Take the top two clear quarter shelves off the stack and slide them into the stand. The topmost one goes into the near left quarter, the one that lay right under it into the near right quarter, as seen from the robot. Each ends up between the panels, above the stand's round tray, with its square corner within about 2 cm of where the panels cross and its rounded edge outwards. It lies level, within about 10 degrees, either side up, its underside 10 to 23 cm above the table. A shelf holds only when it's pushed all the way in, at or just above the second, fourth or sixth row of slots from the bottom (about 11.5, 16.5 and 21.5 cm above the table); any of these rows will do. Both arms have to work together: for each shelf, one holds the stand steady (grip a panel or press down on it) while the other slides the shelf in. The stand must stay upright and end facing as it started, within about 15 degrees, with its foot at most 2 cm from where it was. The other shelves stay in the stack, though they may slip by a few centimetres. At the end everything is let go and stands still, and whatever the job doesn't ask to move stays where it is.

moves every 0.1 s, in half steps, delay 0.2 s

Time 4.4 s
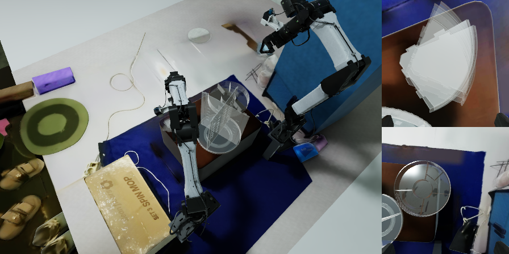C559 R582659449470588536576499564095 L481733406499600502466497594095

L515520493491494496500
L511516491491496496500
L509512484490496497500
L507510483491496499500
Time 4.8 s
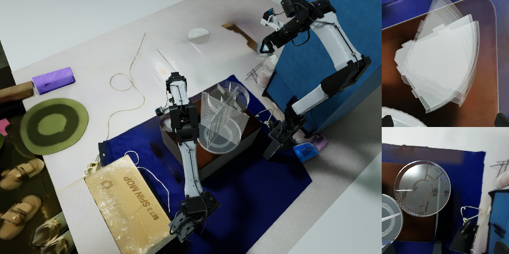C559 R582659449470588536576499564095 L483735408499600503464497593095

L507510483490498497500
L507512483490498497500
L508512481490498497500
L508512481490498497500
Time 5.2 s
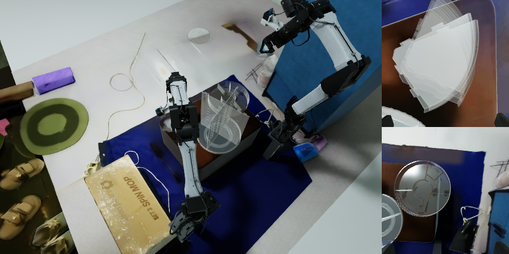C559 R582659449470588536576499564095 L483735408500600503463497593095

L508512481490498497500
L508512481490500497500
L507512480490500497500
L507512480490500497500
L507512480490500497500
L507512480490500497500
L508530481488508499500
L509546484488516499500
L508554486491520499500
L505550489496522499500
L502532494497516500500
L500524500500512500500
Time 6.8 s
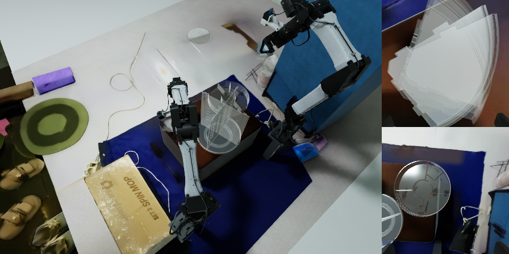C559 R582659449470588536576499564095 L484744406500600499472501596095

L501526496
L501526496
L501522496
L502518494
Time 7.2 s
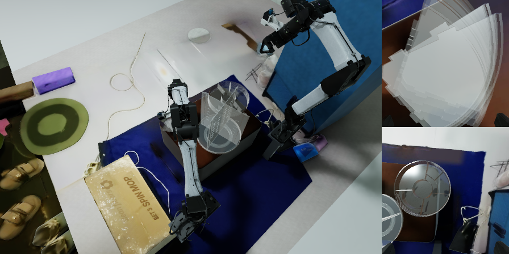C559 R582659449470588536576499564095 L484746407500600500472500596095

L502514494
L500512493
L500510493
L499508494
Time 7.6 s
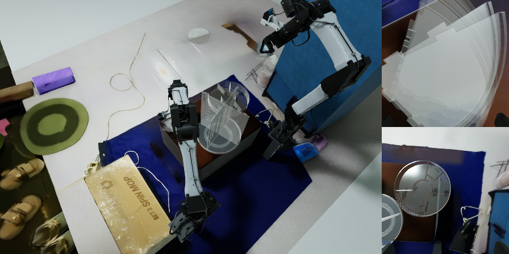C559 R582659449470588536576499564095 L484747407500600500473500596095

L499506494
L499506494
L499506494
L499506494
L499506494
L499506494
L498506496
L500504497
hold
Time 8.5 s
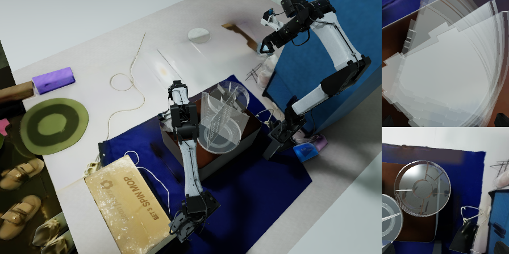C559 R582659449470588536576499564095 L484748406500600499473501596095

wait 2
L498504499
L498506499
L498510499
L498512499
L498512499
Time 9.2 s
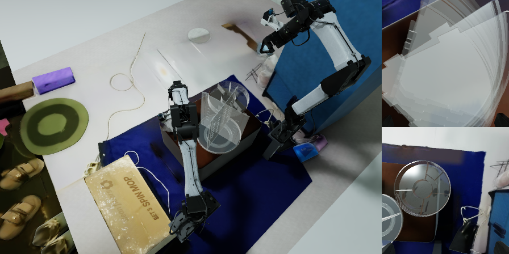C559 R582659449470588536576499564095 L484749406500600499474501596095

L499512502
L499508502
L499504502
hold
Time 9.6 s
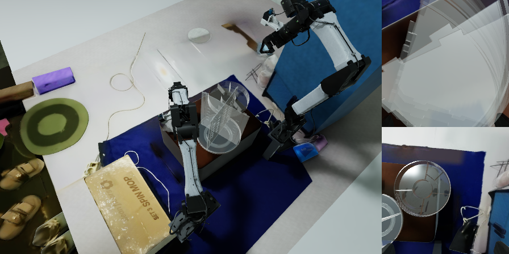C559 R582659449470588536576499564095 L484751406501600498474502596095

hold
L499498502500500500495
L499498502500500500495
L499498502500500500492
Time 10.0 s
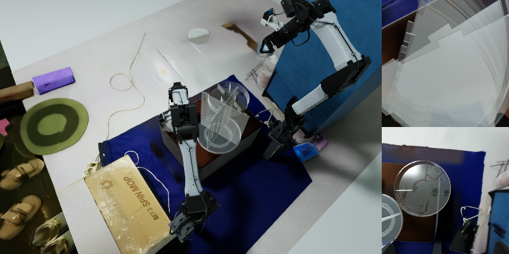C559 R582659449470588536576499564095 L484751406500600499474502596093

L499498502500500500492
L499498502500500500492
L499498502500500500492
L499498502500500500495
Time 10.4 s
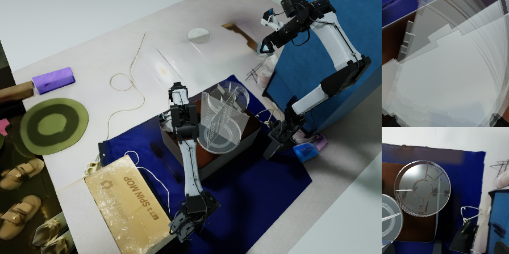C559 R582659449470588536576499564095 L484751406500600498474502596085

L499498502500500500495
L499498502500500500506
hold
hold
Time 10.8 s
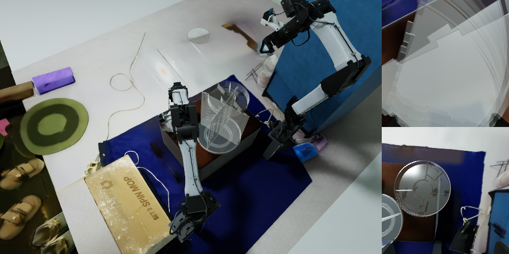C559 R582659449470588536576499564095 L484751406500600498474502596084

hold
R500500500500500500494 L496468502
R502500501500500500494 L493440503
L489414505
R488502489500498503494 L485400494500506500500
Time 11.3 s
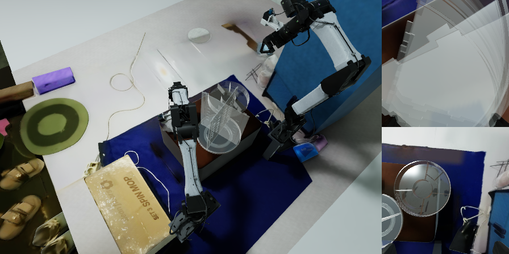C559 R582659449470588536576499564090 L484749407500600498474502597084

R474504479500496507494 L480392480500514500500
R468506472499498509500 L475400473502516501500
R454504457500496514493 L473388466506524502500
R446502449500496520493 L475382463510532503500
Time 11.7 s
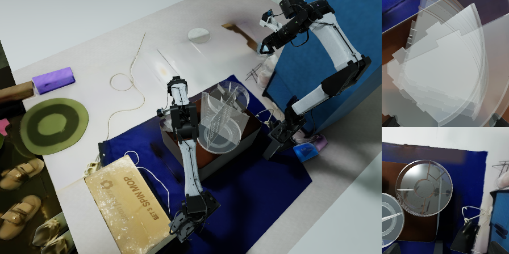C559 R580660447469589535575500566084 L483740406501600496479504598084

R451500455500498520500 L482398463510532503500
R448500453499498522494 L485404460510536503500
R442500451498498523494 L485408455510538503500
R447502457498498520500 L486422461509534504500
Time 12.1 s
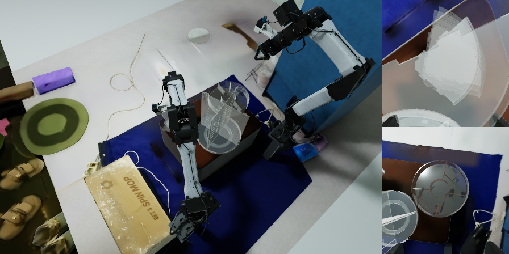C559 R572661439461586533572506569075 L480727401500600500494500600084

R448500456497500522493 L487414459512536504500
R445500453495500524493 L490410456514538505500
R454500457495498521500 L490422459514532505500
R453500456494498523494 L491418454517534504500
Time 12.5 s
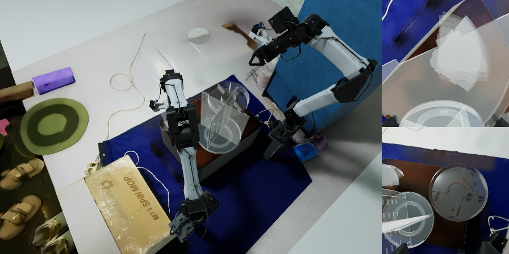C559 R564664430452583528567514573066 L480718394500600501513499599084

R449498451494498525494 L493416451517538504500
R452498453494498523500 L495430459517534504500
R450496450493498524493 L497426459518536506500
R447496450491500526494 L502428452518538506500
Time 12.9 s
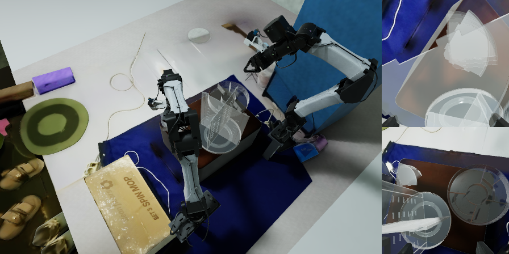C559 R557666421445580522562522575061 L479709387499600505529495595084

R452498453494498523500 L503438458517532504500
R452496453493498524493 L504436456521534505500
R449494451491500526493 L507438453521536505500
R454494457494500523500 L507448456519532504500
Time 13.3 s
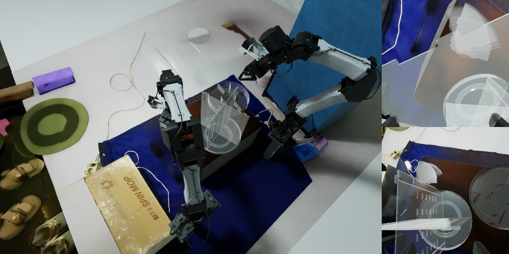C559 R550667412437576515557532576053 L480701380498599510545492589084

R453494452491500523494 L507444459524534505500
R450492450490502525494 L513446455524538505500
R457492454491500523500 L512454459521532505500
R454492450488502523500 L516454460523534506500
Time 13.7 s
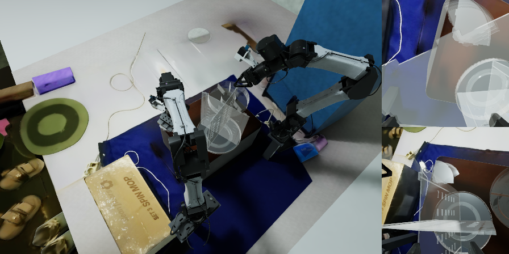C559 R544670402431572508550540577044 L482696371499599515560489579084

R452490446487502525500 L519458457524536507500
R457490450491502523500 L516466460521532505500
R457490447488502523500 L518464461525534506500
R454490445485504524500 L522466459527538507500
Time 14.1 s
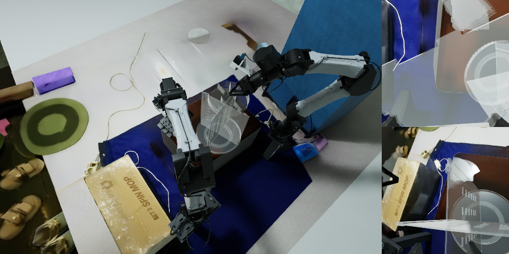C559 R538672391426568500544548576044 L484691363499598520573487567084

R458492453488502521500 L521476464524532505500
R458496448485502521500 L524474466525534506500
R457496443484504523500 L529476467528538505500
R463496449486502520500 L524482473524532505500
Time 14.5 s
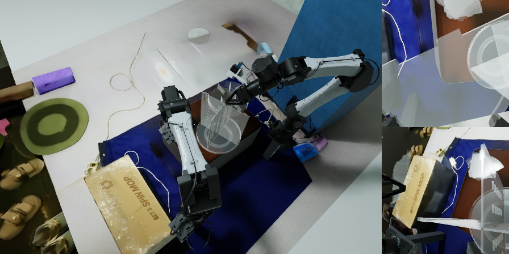C559 R533673382422562494539556573044 L488688355501596527583485554084

R462494443485504521500 L530480472528534505500
R459492441482504522500 L534482473530538507500
R467492450486504520500 L530488479525532503500
R468494445482504519500 L534486480528536505500
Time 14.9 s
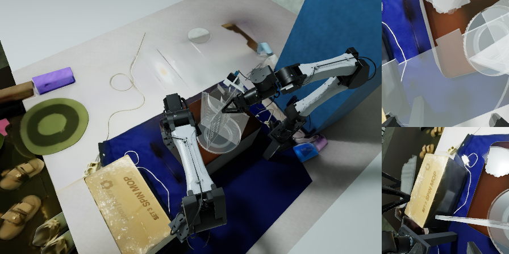C559 R529675372418556487533563570044 L492688348504595532591484538084

R469492443480506520500 L538490481531538505500
R475490453484504518500 L533494484527532504500
R477492454483504517500 L534488490528534503500
R476488461483506517500 L534488497528532503500
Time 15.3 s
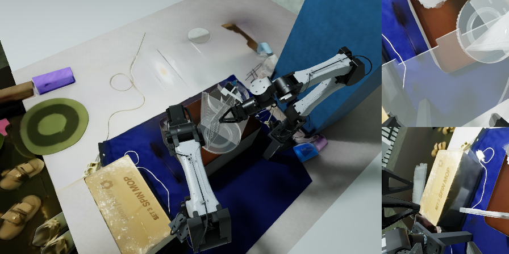C559 R527677361416551481528570566044 L496688342507592538596483523084

R480490456484504516500 L536494494525532503500
R483492468488506513500 L530490499525526503500
R486490475489506512500 L524488505526522501500
R488490479489506512500 L523492506523520502500
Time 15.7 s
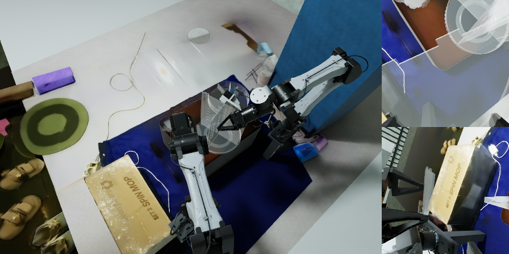C559 R525678354414547477525575561044 L500688339511590542598484509084

R488492479490504510500 L523492506522520501500
R491496481491504509500 L521488508523518499500
R492496484491504509500 L520488510523516499500
R493496483493504510500 L519490508523516499500
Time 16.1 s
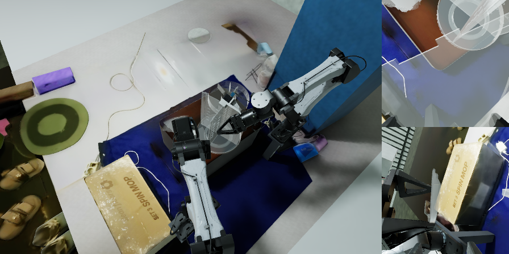C559 R524678351413543476523579558044 L502688337513589544599485500084

R493496483493504510500 L519488508523516499500
R492494484494504508500 L516488512522514501500
R493492493495506507500 L514488515520510500500
R494492498497506505500 L511488515518508498500
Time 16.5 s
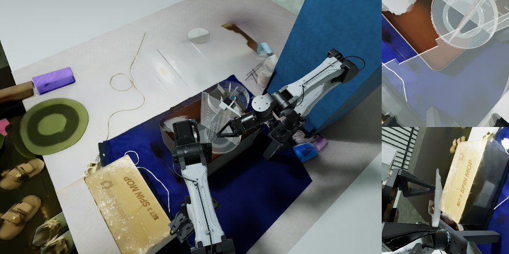C559 R524679348413541474521580555044 L504689336515588546599486495084

R494492501498506506500 L508488516517506497500
R494492501498504506500 L508486516517506497500
R494492501498504506500 L508486516517504497500
R496494499 L508488516517504497500
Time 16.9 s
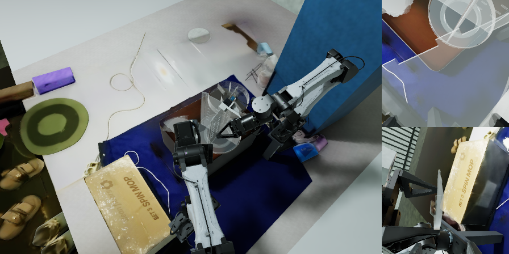C559 R523678348412540474521581554044 L504689336516587546599486492084

R496496499 L507488517517504497500
R497498500 L507488517517504497500
R497498500 L507488517517504497500
L508488516517504497500
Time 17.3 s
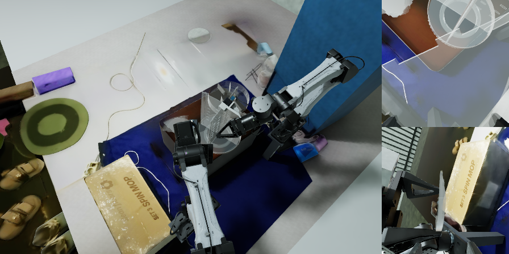C559 R523678348412539474521581554044 L505689336517587546599486492084

R497496500 L507488517517504497500
R497496500 L507488517517502497500
R497498500 L506488516516502499500
L506488516516502499500
L506488516516502499500
R482506494 L506488516516502499500
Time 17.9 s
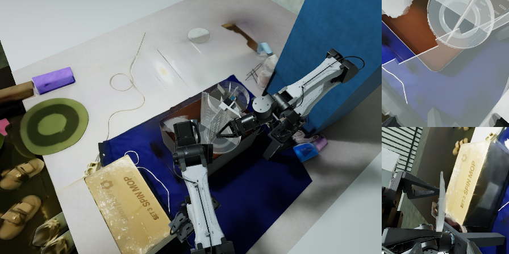C559 R523678348411539475520582554044 L505689336517587546599486492084

R470512491499502502500 L506488516516502499500
R462516488 L504488515516502499500
R463504490 L504488515516502499500
R465484490494500508500 L504488515514502498500
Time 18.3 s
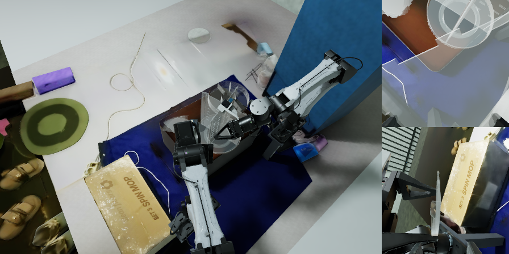C559 R521683347412542475523580555044 L505689336517587547599486491084

R467472491493500510500 L505490513512502497500
R472466495493500510500 L505490513512502497500
R472468495493500510500 L506490512512502497500
R469470495493500510500 L508490513512502497500
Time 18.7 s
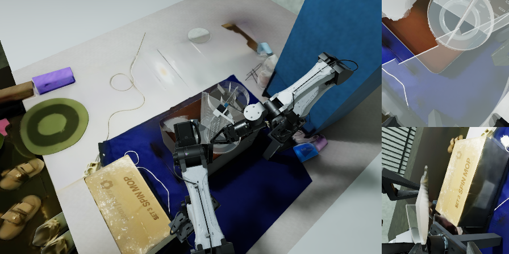C559 R518686345413542475523580555044 L504688337516587547599487491084

R465470494493502510500 L511490513512504497500
R463470493493500510500 L512488514512504494500
R467466494492500511500 L517486514514506490500
R473462496492500511500 L521484515515506489500
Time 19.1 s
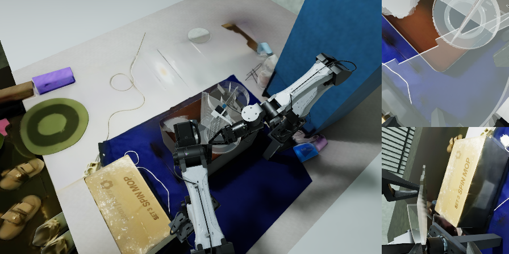C559 R516687345413543476524580556044 L502689336512588546599490494084

R476462495493500513500 L524482517517508487500
R476460495493500513500 L526482516517508487500
R476460495493500513500 L526482516517508487500
R476460495493500513500 L526482516517508487500
R478462497493500513500 L524482517517508487500
R478462497493500513500 L524482517517510487500
R482468497494500508500 L520484514514508490500
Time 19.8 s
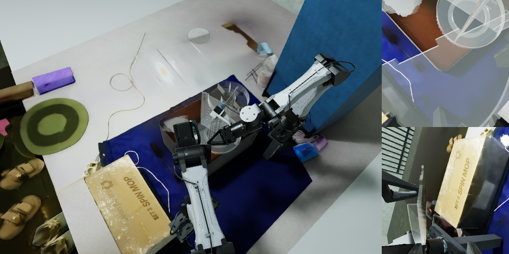C559 R515686345413542475523580555044 L503689336512587547599489494084

R493482500 L510492510508504496500
R496488499 L504494508507502497500
R497492500 L501494508506502499500
R497494500 L500494507507500500500
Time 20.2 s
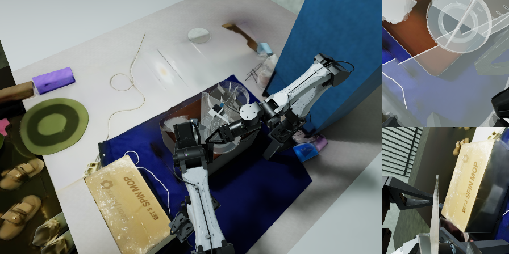C559 R513683344411538475520582553044 L505688337518585549598485491084

R497492500 L500496507507500500500
R497494500 L500496507506500502500
R497494500 L500496507
R497494500 L498496506
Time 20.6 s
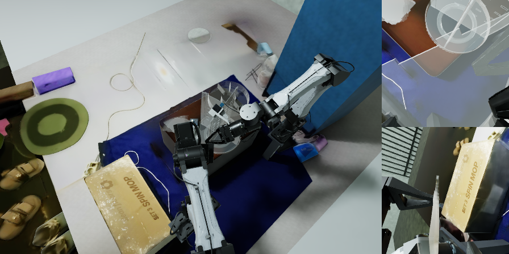C559 R513683344411538475520582553044 L505688337518585550598485490084

R497494500 L495496507
R497494500 L495496507
R497494500 L495496507
L495496507
